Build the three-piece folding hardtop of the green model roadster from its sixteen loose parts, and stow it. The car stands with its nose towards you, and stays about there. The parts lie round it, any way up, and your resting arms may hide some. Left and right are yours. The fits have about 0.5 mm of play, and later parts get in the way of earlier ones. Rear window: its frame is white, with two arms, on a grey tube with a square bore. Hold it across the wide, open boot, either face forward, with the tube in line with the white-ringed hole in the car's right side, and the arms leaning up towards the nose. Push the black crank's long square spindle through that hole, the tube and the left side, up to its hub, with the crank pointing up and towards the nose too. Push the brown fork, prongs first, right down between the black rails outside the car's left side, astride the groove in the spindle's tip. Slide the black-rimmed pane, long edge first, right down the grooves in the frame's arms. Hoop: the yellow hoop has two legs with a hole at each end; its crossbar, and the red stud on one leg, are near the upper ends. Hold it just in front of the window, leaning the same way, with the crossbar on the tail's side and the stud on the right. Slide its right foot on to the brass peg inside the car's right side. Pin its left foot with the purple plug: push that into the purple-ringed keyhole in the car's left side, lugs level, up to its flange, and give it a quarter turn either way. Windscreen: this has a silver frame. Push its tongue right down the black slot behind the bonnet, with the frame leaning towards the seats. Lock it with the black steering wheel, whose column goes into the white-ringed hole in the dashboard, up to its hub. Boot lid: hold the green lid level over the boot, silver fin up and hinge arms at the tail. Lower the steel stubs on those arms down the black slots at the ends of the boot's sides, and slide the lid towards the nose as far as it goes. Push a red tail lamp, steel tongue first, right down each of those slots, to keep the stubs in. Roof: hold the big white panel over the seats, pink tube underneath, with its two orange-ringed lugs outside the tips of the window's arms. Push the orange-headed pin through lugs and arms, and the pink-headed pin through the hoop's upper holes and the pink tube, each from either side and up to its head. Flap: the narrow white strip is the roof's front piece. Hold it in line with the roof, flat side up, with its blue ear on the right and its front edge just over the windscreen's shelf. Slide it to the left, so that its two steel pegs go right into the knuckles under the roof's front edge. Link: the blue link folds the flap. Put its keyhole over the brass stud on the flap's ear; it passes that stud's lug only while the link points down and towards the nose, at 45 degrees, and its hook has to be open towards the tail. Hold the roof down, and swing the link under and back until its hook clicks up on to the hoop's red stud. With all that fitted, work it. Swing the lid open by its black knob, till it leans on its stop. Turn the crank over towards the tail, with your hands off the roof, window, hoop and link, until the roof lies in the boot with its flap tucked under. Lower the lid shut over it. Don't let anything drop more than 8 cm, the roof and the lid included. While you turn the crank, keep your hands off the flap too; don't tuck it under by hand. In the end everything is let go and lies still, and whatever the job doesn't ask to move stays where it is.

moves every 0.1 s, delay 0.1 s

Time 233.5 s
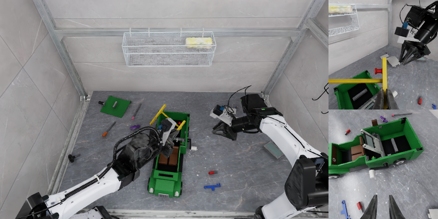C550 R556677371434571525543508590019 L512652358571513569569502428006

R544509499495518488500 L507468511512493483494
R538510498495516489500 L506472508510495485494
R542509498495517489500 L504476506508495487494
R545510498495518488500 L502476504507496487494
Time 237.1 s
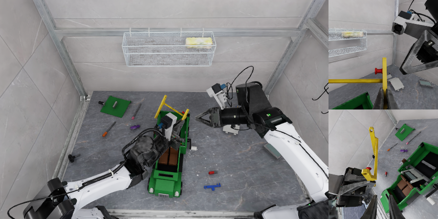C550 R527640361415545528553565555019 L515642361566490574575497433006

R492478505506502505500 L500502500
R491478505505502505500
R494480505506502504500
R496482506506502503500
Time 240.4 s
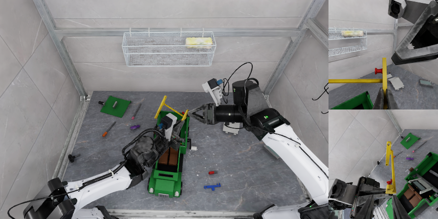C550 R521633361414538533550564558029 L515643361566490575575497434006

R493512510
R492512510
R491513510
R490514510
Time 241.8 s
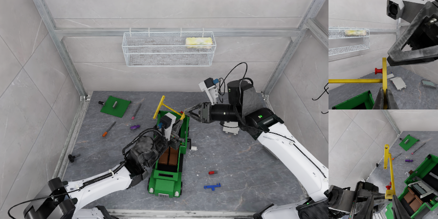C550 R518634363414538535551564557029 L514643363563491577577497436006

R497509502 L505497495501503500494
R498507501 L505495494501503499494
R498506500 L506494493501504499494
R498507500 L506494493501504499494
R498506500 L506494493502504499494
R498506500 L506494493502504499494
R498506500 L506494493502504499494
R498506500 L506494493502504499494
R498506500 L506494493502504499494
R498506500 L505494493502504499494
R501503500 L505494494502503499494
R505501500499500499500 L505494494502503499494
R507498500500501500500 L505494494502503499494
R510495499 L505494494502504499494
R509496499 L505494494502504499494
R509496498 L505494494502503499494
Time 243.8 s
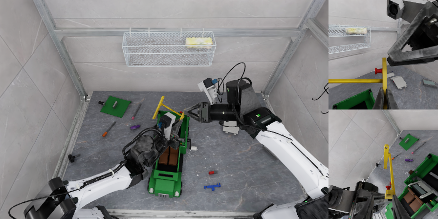C550 R518635364414538534551565556029 L514644363563492577577496437005

R508496499 L505494494502503499494
R508496499 L504494495502503499494
R508496500 L504494495502503499494
R508496500 L504494495502503499494
R509498500500500499500 L504494495502503499494
R510500500500499499500 L503494495502503499494
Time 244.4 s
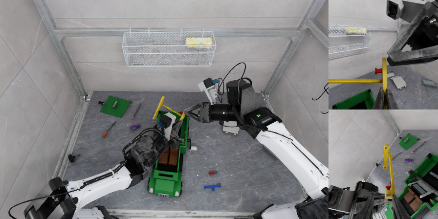C550 R518635364414539534551565556029 L514644363563492577577496436005

R511502501499498499500 L503494496502502499494
R510504501499497499500 L501496498
R510502499 L489501511499493501494
R510498498 L483503518498489501494
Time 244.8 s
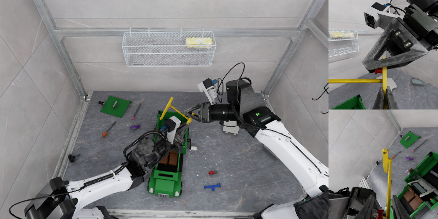C550 R518637364413540531550566556029 L520642357573488568568498427006

R509496497 L482505519497488501494
R508495498 L481504520497487501494
R509495498 L481504520497487501494
R509495499 L481505520497487501494
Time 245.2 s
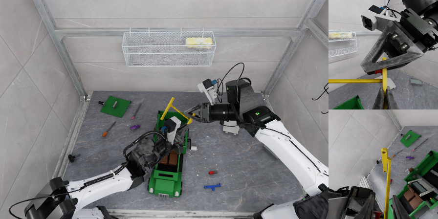C550 R518637364413540530549566557029 L520642356574488567567498426006

R509495499 L481505521497487501494
R509495499 L481504520497487501494
R509495499 L481504521497487501494
R509495499 L481504521497487501494
R507495498 L481505521497487501494
R506496499 L480505521497486501494
R505496499 L480504522497486501494
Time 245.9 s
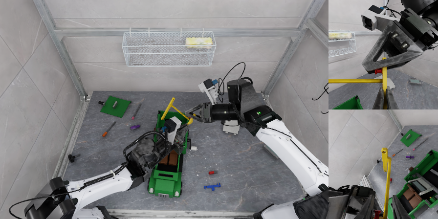C550 R519637364413540529549566557029 L520642356574488566566498425006

R505496500 L480504522497486501494
R505496500 L480504522497486501494
R505496500 L480504522497486501494
R504496500 L479504522497486501494
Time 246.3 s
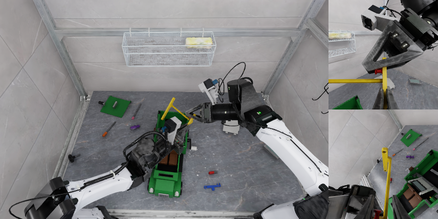C550 R520637364413540528549566557029 L520642356574488566566498425006

R504496500 L482504519497487501494
R503496500 L483503518497488501494
R503496499 L484503516498489501494
R502496499 L485502515498489501494
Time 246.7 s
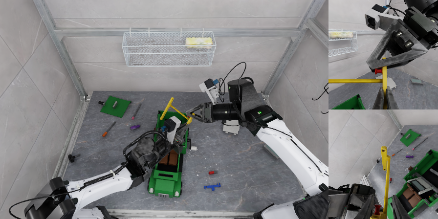C550 R520637364413540529549566556029 L520642357573489567568498426006

R502496499 L485502515498489501494
R502496499 L485502515498489501494
R502496499 L486502515498490501494
R502496499 L486502514498490500494
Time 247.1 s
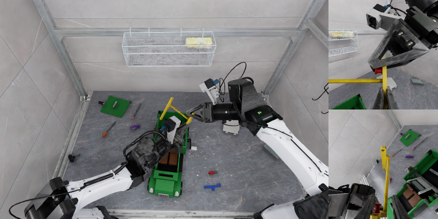C550 R520637364413540529549566556029 L519642357573489568568498427006

R501496498 L486502514498490500494
R500496496502503500500 L486502514498490500494
R499497493502504500500 L486502514498490501494
R499498493501504500500 L486502514498490500494
R498502493500505500500 L487502513498491501494
R496506494500506500500 L489501511498492500494
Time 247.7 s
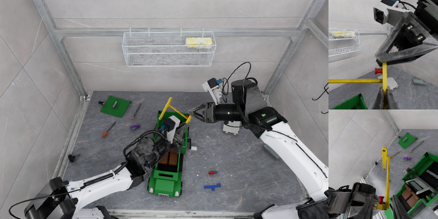C550 R522634363415539534552564556029 L519642358571489569570498428006

R496508493499507500500 L489501511498492500494
R496506493500508500500 L489501510499493500494
R497502497500506501500 L490501510499493500494
R497502499500504501500 L490501510499493500494
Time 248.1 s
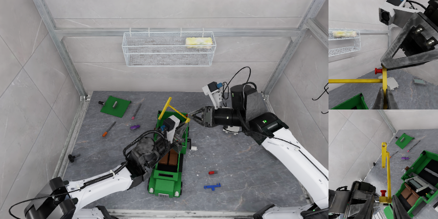C550 R521636360417540539556563554029 L518642359571490570570498429006

R497503502500503501500 L490501510499493500494
R496505501 L490501510499493500494
R496505500 L490501510499493500494
R495505499 L491501508499494500494
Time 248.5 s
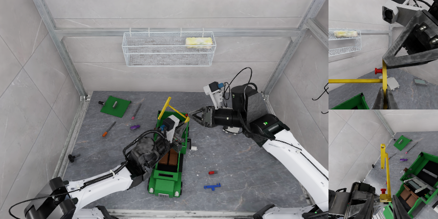C550 R522635361418540541558562553029 L517642360569490572572497431006

R495504498 L494501505499496501494
R495504498 L497501503
R495504498 L498501501
R495504498
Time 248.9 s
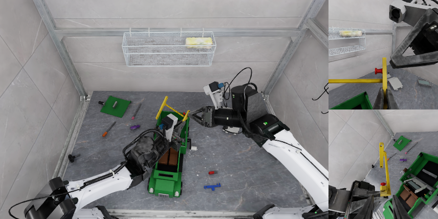C550 R522635361419540542558562553029 L516643361567490574574497433006

R495504498
R495504498
R496503498
R498501499
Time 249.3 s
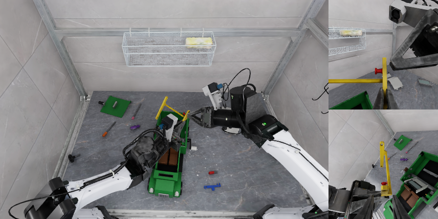C550 R521637361418540541557563552029 L516643361567491574574497433006

hold
hold
hold
hold
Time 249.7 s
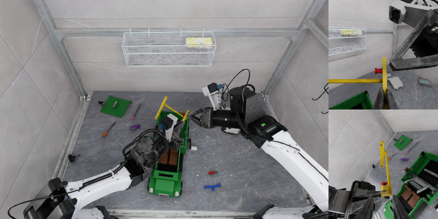C550 R521636361418540541557564552029 L516643361567491574574497433006

L501498500
L501498500
hold
hold
hold
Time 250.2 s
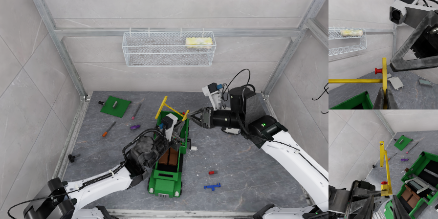C550 R521636361418540541557563552029 L516643361566491574574497433006

hold
R499501502499499500500
R498501504
R497502506499497500500
R495502507499496500500
R493501509499495500500
R493499509500495500500
R493497508500494501500
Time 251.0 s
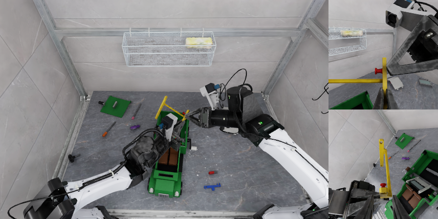C550 R519637362417540538556564553029 L516643361566491574574497433006

R494497508500494501500
R496498507500496500500
R499499506
R500499504
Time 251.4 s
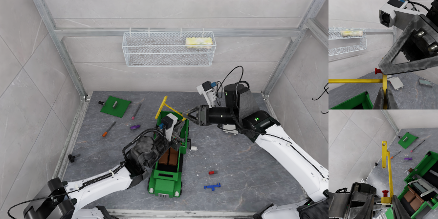C550 R517637363415540535553565555029 L516643361566491574574497433006

R501498504
R501498504
R501499504
R501499505
R501499505
R501499504
R501499504
R501499505
R501499505
R501500505
R501500505
R501500505
R501500505
R501500505
R501500505
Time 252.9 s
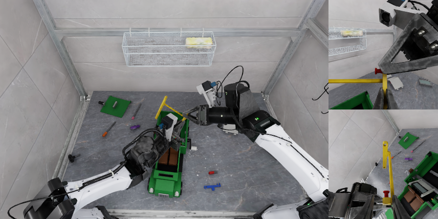C550 R517637363415539535552565555029 L516643361566491574574497433006

R501500504
R500501502
R500501500
hold
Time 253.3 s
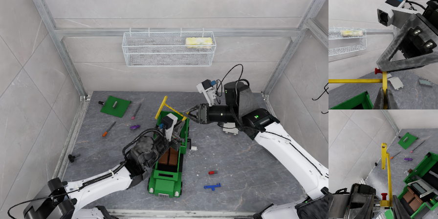C550 R517637364415540534553565555029 L516643361566491574574497433006

hold
R500500500500500500471
R500500500500500500471
R499500499500499501490
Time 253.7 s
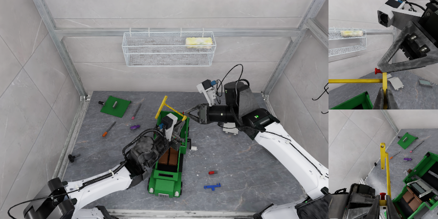C550 R517637364415540535553564555011 L516642361566490574574497433006

R499500499500499501490
R499500499500499501490
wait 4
R497490496506496498490 L500501500500500500514
R495480494513493495490 L500501500500500500514
R495479492519490492490 L500501500500500500512
R496483493522490490490
